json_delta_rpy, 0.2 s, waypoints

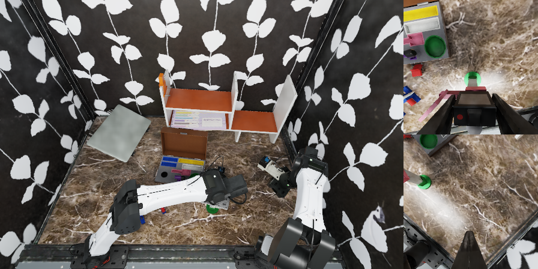R 228 -343 153, 29 30 -91, 71 -70 0, 0. L 193 -126 107, 34 -5 -94, -25 -97 -4, 64. Camera -131 -64 882, 65 -1 -76, 0 -100 2

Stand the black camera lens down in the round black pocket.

{"right": {"position": {"x": 0.1, "y": -0.1, "z": -0.1}, "rotation": {"roll": 0.0, "pitch": 0.2, "yaw": -0.2}}, "left": {"position": {"x": 1.8, "y": 1.8, "z": 1.6}, "rotation": {"roll": -0.3, "pitch": -0.2, "yaw": 0.1}}}
